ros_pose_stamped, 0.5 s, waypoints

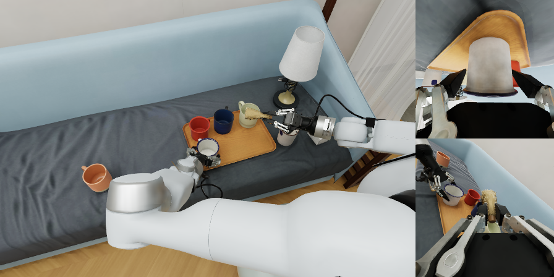R 510 30 230, 67 71 -23, 69 -47 55, 19. L 526 238 55, 61 -49 -63, 64 77 2, 97. Camera 12 406 974, 52 -17 -84, -31 -95 0
right_pose: {position: {x: 0.5099, y: 0.0304, z: 0.2303}, orientation: {x: -0.597, y: -0.511, z: -0.615, w: 0.066}}
right_gripper: {position: 0.0194}
left_pose: {position: {x: 0.5261, y: 0.2381, z: 0.0552}, orientation: {x: 0.311, y: 0.847, z: -0.140, w: 0.409}}
left_gripper: {position: 0.0967}

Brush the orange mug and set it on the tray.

right_pose: {position: {x: 0.5097, y: 0.0303, z: 0.2301}, orientation: {x: -0.597, y: -0.511, z: -0.615, w: 0.066}}
right_gripper: {position: 0.0000}
left_pose: {position: {x: 0.4936, y: 0.2742, z: 0.0918}, orientation: {x: 0.311, y: 0.847, z: -0.140, w: 0.409}}
left_gripper: {position: 0.0974}
